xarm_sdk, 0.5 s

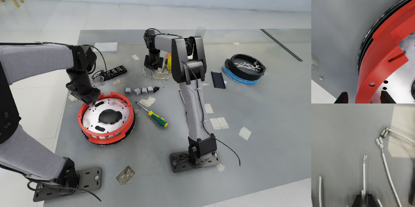R 545 -159 14, 35 -12 -93, -31 -95 0, 8. L 296 178 68, 8 11 -99, -63 -76 -14, 41. Camera -80 1 555, 55 -18 -81, -19 -98 9
right.set_servo_cartesian([545.4, -158.8, 14.4, 179.8, -21.5, -18.1])
right.set_gripper_position(73)
left.set_servo_cartesian([295.9, 178.5, 68.3, -172.2, 0.6, -39.7])
left.set_gripper_position(379)

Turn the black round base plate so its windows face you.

right.set_servo_cartesian([547.2, -159.1, 11.2, 180.2, -21.1, -17.8])
right.set_gripper_position(78)
left.set_servo_cartesian([295.0, 178.7, 66.5, -172.2, 0.7, -39.5])
left.set_gripper_position(382)
